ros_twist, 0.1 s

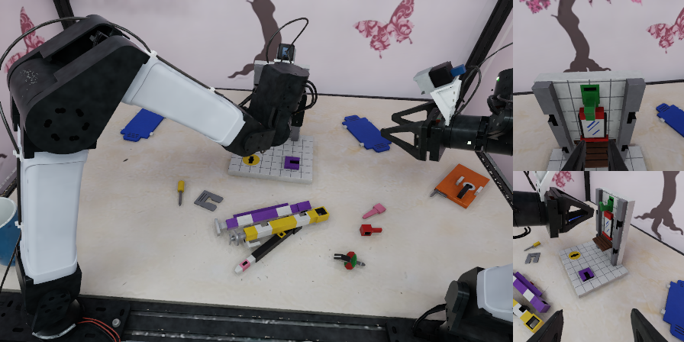R 318 -233 193, 52 79 -31, 83 -55 0, 59. L 426 -25 187, 98 -9 -19, -10 -99 -3, 21. Camera -193 5 543, 72 2 -69, 5 -100 3

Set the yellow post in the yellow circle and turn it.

right_twist: {linear: {x: 0.000, y: 0.000, z: 0.000}, angular: {x: 0.00, y: 0.00, z: 0.00}}
right_gripper: {position: 0.059}
left_twist: {linear: {x: 0.000, y: 0.000, z: 0.000}, angular: {x: 0.02, y: -0.02, z: -0.02}}
left_gripper: {position: 0.021}
